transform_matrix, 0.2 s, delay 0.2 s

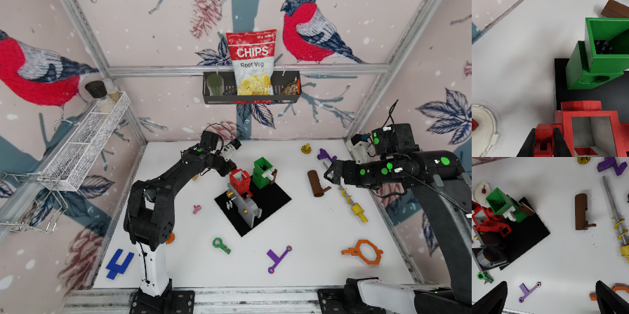R 290 -260 298, 48 21 -85, -1 -97 -25, 89. L 469 75 130, 37 -58 -72, -83 -56 2, 16. Camera -51 62 798, 65 0 -76, -1 -100 -1
right matrix: 0.875 -0.009 0.484 0.290 -0.126 -0.969 0.211 -0.260 0.467 -0.245 -0.850 0.298; gripper: 0.089
left matrix: 0.420 -0.828 0.372 0.469 -0.590 -0.560 -0.582 0.075 0.690 0.025 -0.723 0.130; gripper: 0.016

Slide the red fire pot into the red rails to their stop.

right matrix: 0.875 -0.008 0.484 0.290 -0.125 -0.970 0.210 -0.261 0.467 -0.245 -0.850 0.297
left matrix: 0.422 -0.827 0.372 0.471 -0.588 -0.562 -0.581 0.076 0.689 0.027 -0.724 0.130; gripper: 0.044
